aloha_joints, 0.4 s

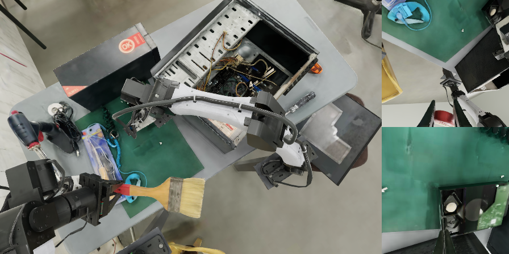R joints 40 132 116 -59 0 -59, 390 21 76, 20 18 -96, 96 15 23, 0. L joints -10 82 86 -91 31 -57, 215 186 243, -4 -51 -86, 74 -59 32, 20. Camera 157 11 796, 17 -10 -98, -52 -86 0
[-0.167, 1.432, 1.498, -1.591, 0.541, -0.996, 0.22, 0.701, 2.302, 2.016, -1.024, 0.002, -1.035, 0.00]

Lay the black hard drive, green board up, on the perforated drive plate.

[-0.167, 1.432, 1.498, -1.591, 0.541, -0.996, 0.00, 0.700, 2.307, 2.007, -1.023, 0.002, -1.036, 0.00]
